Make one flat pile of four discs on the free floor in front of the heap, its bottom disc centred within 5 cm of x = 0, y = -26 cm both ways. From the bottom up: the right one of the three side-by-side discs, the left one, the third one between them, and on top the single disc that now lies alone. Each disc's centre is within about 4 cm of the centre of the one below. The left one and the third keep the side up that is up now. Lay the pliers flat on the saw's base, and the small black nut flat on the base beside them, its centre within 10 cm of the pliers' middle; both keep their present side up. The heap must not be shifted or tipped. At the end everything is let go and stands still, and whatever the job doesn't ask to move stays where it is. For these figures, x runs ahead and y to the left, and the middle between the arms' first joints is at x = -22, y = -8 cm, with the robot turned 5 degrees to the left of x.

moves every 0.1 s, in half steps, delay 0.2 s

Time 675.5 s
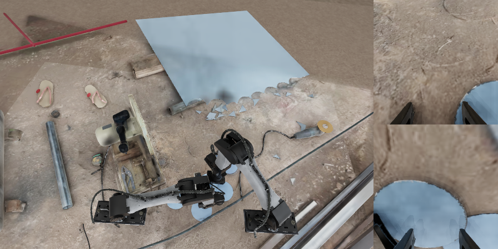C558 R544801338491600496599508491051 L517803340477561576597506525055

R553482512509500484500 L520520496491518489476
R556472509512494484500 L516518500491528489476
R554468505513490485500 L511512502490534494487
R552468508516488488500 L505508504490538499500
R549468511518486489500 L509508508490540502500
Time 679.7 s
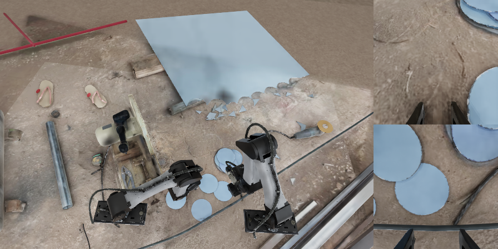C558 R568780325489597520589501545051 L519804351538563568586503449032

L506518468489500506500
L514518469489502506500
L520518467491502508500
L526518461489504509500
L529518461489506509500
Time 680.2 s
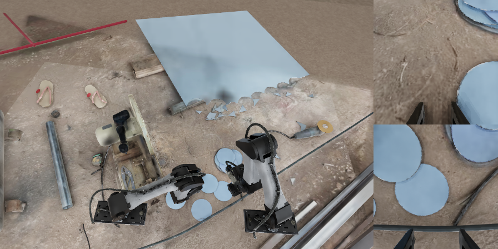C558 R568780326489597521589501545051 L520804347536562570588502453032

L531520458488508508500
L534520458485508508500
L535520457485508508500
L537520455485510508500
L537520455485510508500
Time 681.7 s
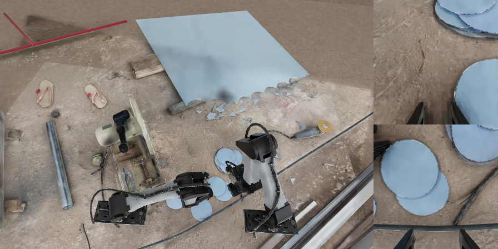C558 R568780325489597520589501545051 L531804342535561571589502454031

L495500496495504506500
L490498499498502506500
L492496501498500506500
L490496502498502506500
L489494504498500506500
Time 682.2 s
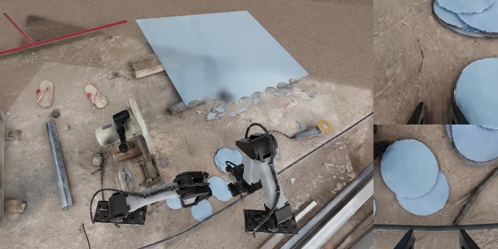C558 R568780325489597520589501545051 L531804342537561570588501453031

L489494504499500507500
L492496503498498506500
L493496505
L493496505
L493496505
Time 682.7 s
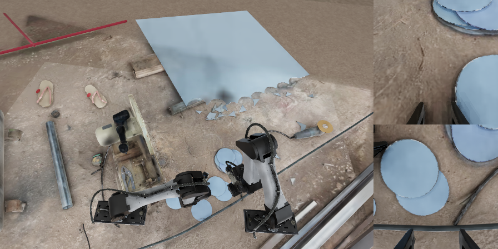C558 R568780325489597520589501545051 L531804341538562569587500452031

L493496505
L493496505500498506500
L493494505500498506500
L494504516498506509500
L495514527497514513500
L501518517495516512500
L507522498494516510500
L513522479492512509500
L519522472492510509500
L523522467492508509500
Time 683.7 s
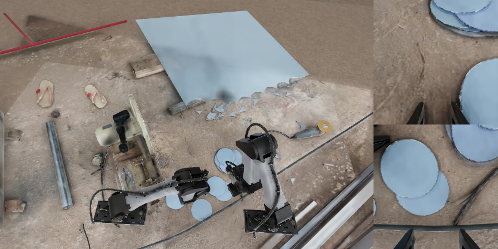C558 R568780325489597520589501545051 L531804344540563566585502447031

L526522464492508509500
L526522461491508508500
L528524456489508506500
L531524453489508506500
L533524450488510505500
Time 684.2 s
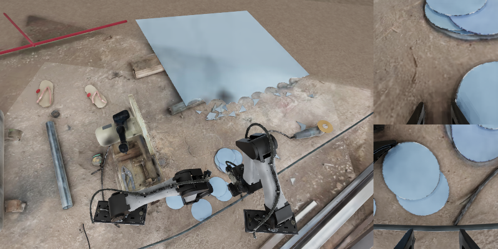C558 R568780325489597520589501545051 L534804344539563567585504447031

L525524453488510505500
L523524456488510505500
L521524457488510505500
L524524454488512505500
L521524455488512505500
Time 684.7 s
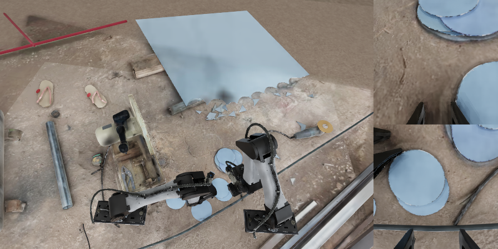C558 R568780325489597520589501545051 L538804342538563568586504448031

L523524456487512502500
L525524456487514502500
L524524454487514502500
L520522459487514502500
L513522464489512501500
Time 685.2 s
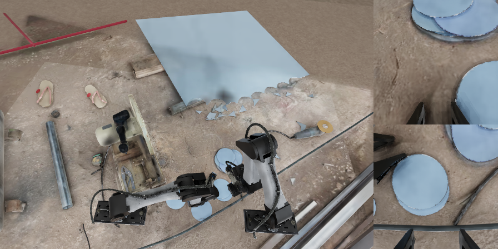C558 R568780325489597520589501545051 L541804340538563568585505448031

L512522465489512501500
L512522465489512501500
L512522465489512501500
L512522465489512501500
L512522465489512501500
L510522464489512501500
L512522465489512501500
L512522465489512501500
R500486494497498495540 L503512484494506500500
R499474489492494491540 L493502505500500500500
R497454479486490485524 L489492506
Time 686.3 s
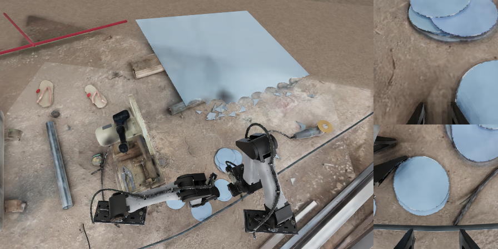C558 R568780325489597520589501545060 L541804340538563568585505448031

R497440473483488483500 L486482507
R501434459479486479500 L490462505
R509434447476486476500 L499440507
R513432437473484473500 L512444511502500494500
R513428434473484473500 L532446515505498488500
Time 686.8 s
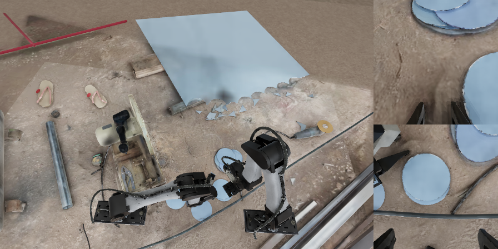C558 R566771324494599514586498551093 L536803339537566565584507446031

R510422437474482475500 L551446521509498481500
R507418437477480475500 L552446519510496479500
R511438448482486479500 L553446522510496479500
R512438447483484480500 L553446522508496478500
R511434445485480481500 L551448521510496479500
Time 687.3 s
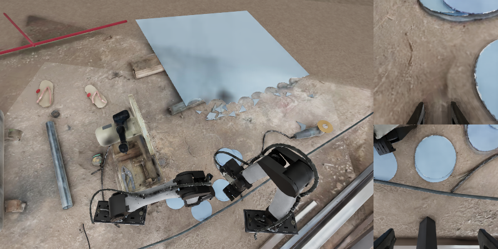C558 R564756316503600504577495563093 L532803338533570563583510445031

R504432453488478484500 L542454518509496481500
R494426455491472486500 L514458517497500495500
R494426449491466486500 L483466514485504511500
R500440455492470488500 L472478510481506515500
R500444455492468488500 L459478501473510524500
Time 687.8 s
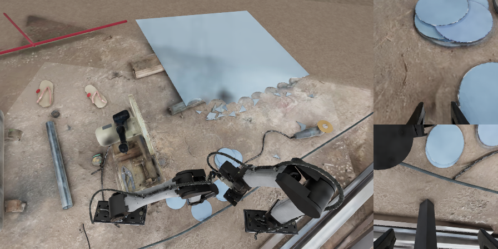C558 R562744308510599499566494575093 L538796341538566565584505446031

R501448453492462488500 L444482485467514532500
R490454454494454492500 L424476471462518541500
R485460460495452496500 L421468468460518540500
R490472472497464497500 L434480469467516532500
R490480478497466497500 L429484459468514533500
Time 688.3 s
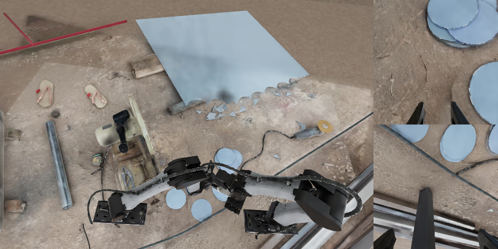C558 R559736300515599499545494589093 L532784344531578554582507443031

R486482480498466499500 L420486452467516535500
R480484480499464502500 L411480446466514536500
R479484479500464503500 L415466452468514533500
R482486479500464503500 L417460452469514529500
R480486477500462503500 L413462448468514530500
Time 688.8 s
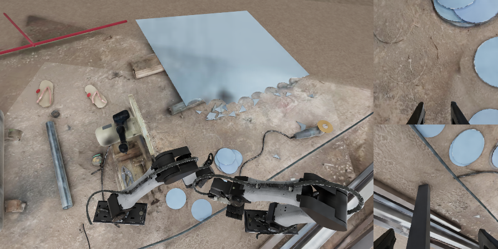C558 R557734295516599500524496597093 L522774341522589540577510436031

R474486478500462503500 L411464444468512530500
R469488478502462504500 L410466442469512529500
R466490478502464504500 L408464441469512529500
R460496479503464505500 L407462440471512527500
R452502479505464507500 L408460441470510525500
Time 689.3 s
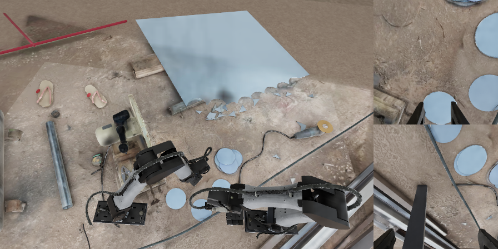C558 R553734290515599503501497600093 L512761337514595528572509431031

R443504480505464510500 L408462441470510525500
R429508481505464512500 L409462439470510525500
R419512480507466514500 L408460438472510523500
R413514477508466515500 L408460435472510523500
R406518477508468518500 L408460435472510520500
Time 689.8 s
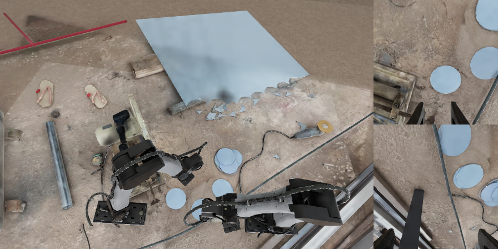C558 R545736285513599507478496598093 L500748331508598518568508427031

R404522480510472519500 L409460437472508520500
R400524481511474521500 L408462435472508520500
R421516487508480518500 L427478444476506519500
R419516490510484519500 L428480442477506517500
R414520492511488521500 L425480440477506517500
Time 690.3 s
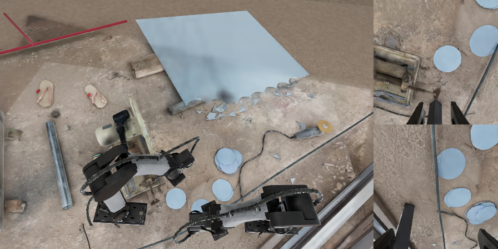C558 R531742280505599513461490592093 L489736326506599512565505424031

R403530490513486522500 L418468439476506516500
R422520493510490519500 L434478448480506514500
R420522497510492519500 L438484449480506514500
R415524500511494521500 L440490447478506516500
R405536499513496522500 L435486446478504516500
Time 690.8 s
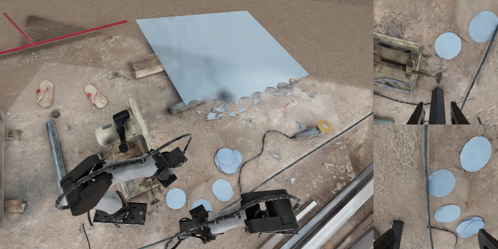C558 R519749279496598518456482588093 L481727322505600509563504423031

R426524499510496519500 L447490454481504513500
R425524504510500522500 L459502459481502513500
R421528508510504525500 L468512464481502513500
R411542510512506526500 L472516468482502511500
R428530509509506524500 L477516472484502510500
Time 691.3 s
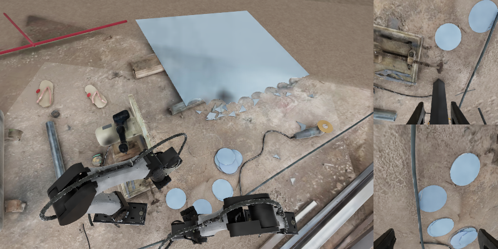C558 R507756280489597523457474587093 L475723318503600506562503422031

R429530515509512526500 L480514472484502510500
R423532521508518531500 L483512477486500509500
R412544524508522533500 L488508484491500508500
R433530521506518527500 L492506491495500503500
R437528527506522529500 L497502495
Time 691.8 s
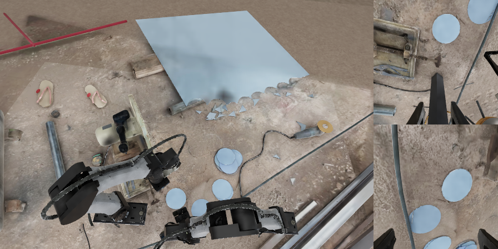C558 R496766282480594528463466587093 L473724315499600500561501421031

R434530533505528534500
R434532533505526534500
R442538539502532537500
R445538545503538540500
R447536549500542545500
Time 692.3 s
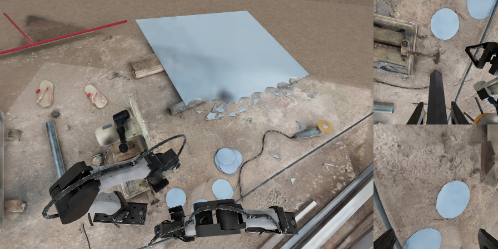C558 R488777287472590534479460589093 L472725314498600498561500421031

R452534551499546547500
R461526551496548547500
R461520551495548549500
R467514550495548549500
R474512551495548549500
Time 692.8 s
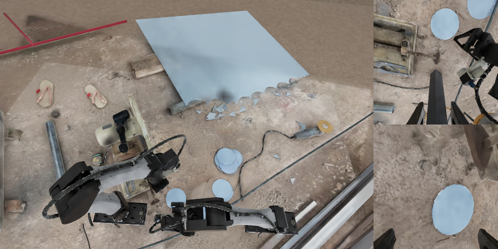C558 R485788296465585541509460591093 L472725314498600498561500421031

R481510552495548549500
R485508551495546546500
R483498538496536539500
R481494534498532536500
R481490528499528534500
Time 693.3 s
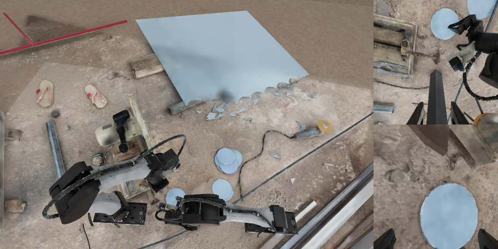C558 R486794304461579547540468586093 L472725314498600498561500421031

R486494528499528531500
R492494527498524527500
R492494527499524526500
R493492526500522524500
R495494524500520524500
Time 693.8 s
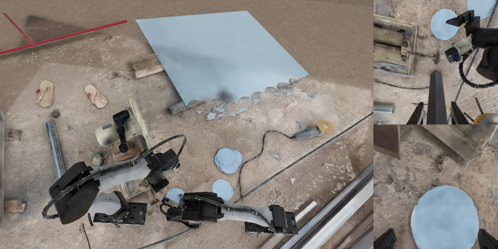C558 R486795309458575551555476580093 L472725314499600498561500421031

R496494523500520521500
R495492517501516517500
R494490513501512514500
R492490509502508513500
R493490508504506511500
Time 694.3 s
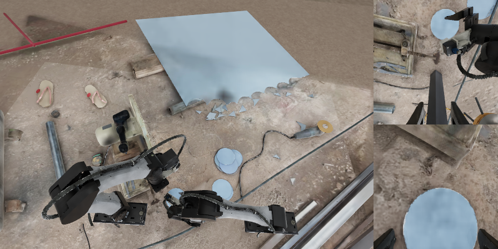C558 R487796311457573553564482575093 L472725314499600498561500421031

R493492508503506508500
R496492507503506508500
R498494506503504505500
R499496504
hold
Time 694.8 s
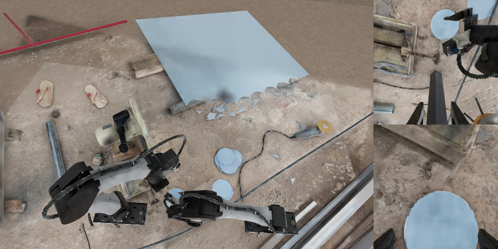C558 R486795312456571555566484574093 L472725314499600498561500421031

hold
hold
hold
R494516492
R488532487
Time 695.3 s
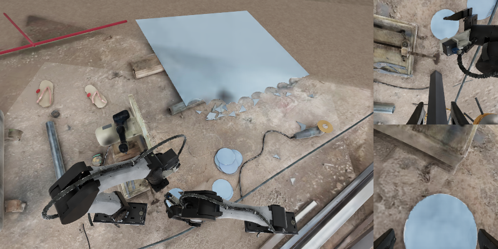C558 R486794313455570556567484573093 L472725314499600498561500421031

R486538488
R491534489
R495526490
R494520492
R492516491
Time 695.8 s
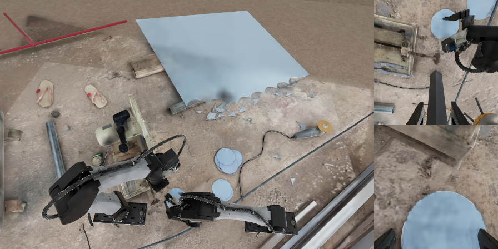C558 R485800313456569557567484572093 L472725314499600498561500421031

R491512492
R496512489498498496500
R506518487498496493500
R523524489498496487500
R536532492497494482500
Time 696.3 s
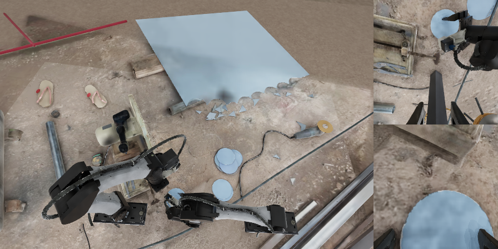C558 R485802313455569557568485572093 L472725314499600498561500421031

R544532496497494479500
R551532499497494479500
R557534505497494476500
R563534513497494476500
R563534516497494476500
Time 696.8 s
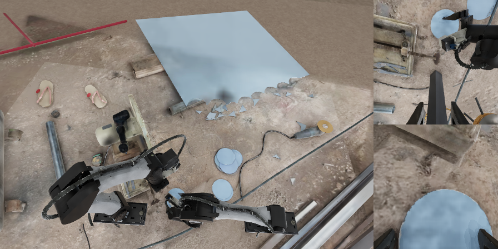C558 R486802313455568557568485571093 L472725314499600498561500421031

R565532520496494478500
R564532518497494479500
R561532519497494479500
R558530516497492479500
R558530516497492479500
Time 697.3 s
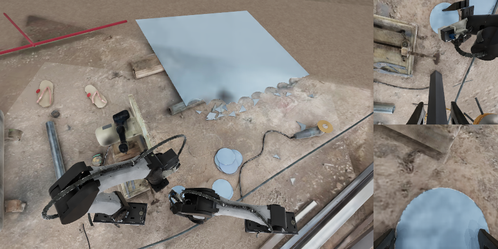C558 R491802318455569557569486571093 L472725314499600498561500421031

R558530516497492479500
R555528516496492480500
R555528513496492480500
R555528513497492482500
R551526515497492482500
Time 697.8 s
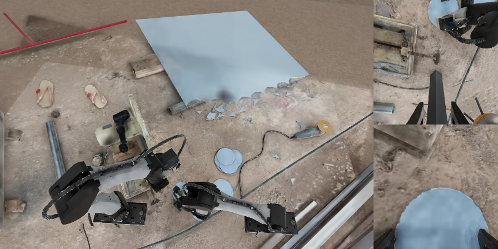C558 R496802323456569557569485571093 L472725314499600498561500421031

R549526514496492483500
R543526506496494483500
R541526504496494483500
R540526500496494483500
R540526503496494483500
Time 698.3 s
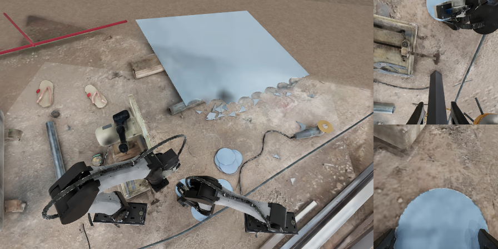C558 R500802328456569557569485571093 L472725314499600498561500421031

R540526500496494483500
R537526500496494483500
R538526499496494483500
R540526503496494483500
R538526499496496483500
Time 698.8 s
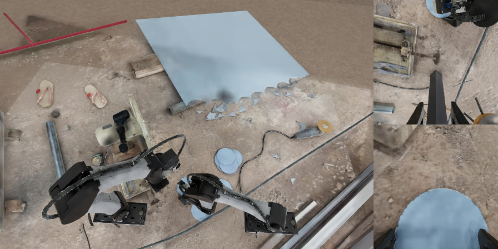C558 R502802330456569557569485571093 L472725314499600498561500421031

R534526495496494483500
R529526491496494483500
R529526488496494483500
R529526488496494483500
R529526488495494482500
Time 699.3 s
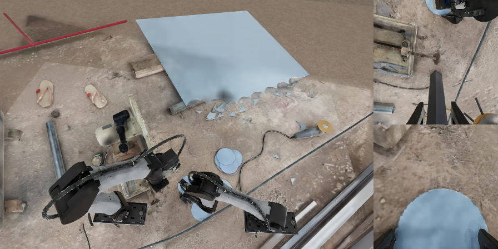C558 R503802332456569558569485571093 L472725314499600498561500421031

R529526488493496483500
R528524490495496485500
R526522488496498486500
R526522488496498486500
R526522488496498486500
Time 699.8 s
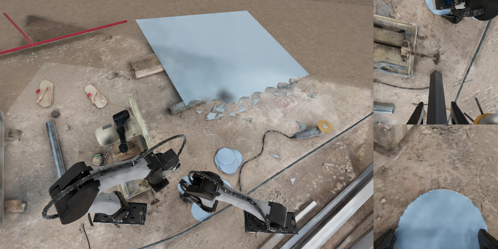C558 R503802332455569557568485572093 L472725314499600498561500421031

R516516488495514490500
R506508487495530496500
R519516487497528492500
R535522491496518483500
R541524499495508482500
R547524501493504481500
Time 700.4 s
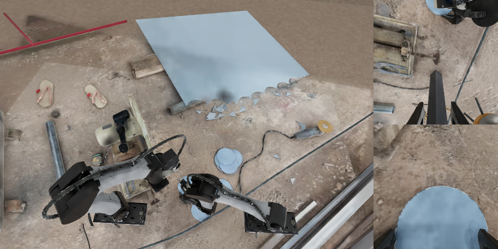C558 R504802331460568561575486565093 L472725314499600498561500421031

R552524508493504483500
R558522516495504482500
R561520519496504483500
R559520514496502483500
R555520513496500486500
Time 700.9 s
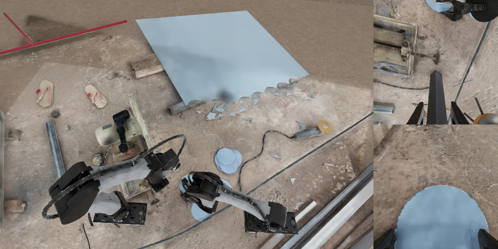C558 R507802334461569562576486563093 L472725314499600498561500421031

R553520512496498486500
R552520511496498486500
R552518511496498486500
R549518511496498486500
R547518510498498487500
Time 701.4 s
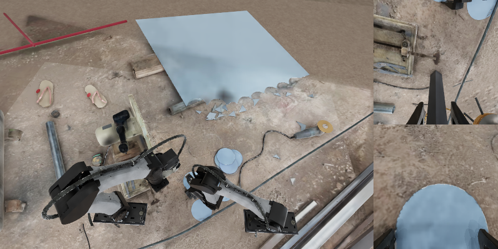C558 R513802338463569562577486562093 L472725314499600498561500421031

R539518504496498489500
R537518500496500489500
R537518500495500488500
R538518502498502487500
R537518500498502487500
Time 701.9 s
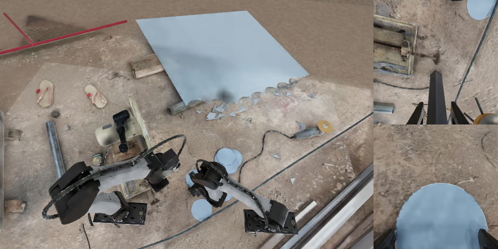C558 R517802342462569562577486563093 L472725314499600498561500421031

R536518502496502489500
R537518503496502486500
R539516504496502486500
R535516499496502486500
R530518497495502488500
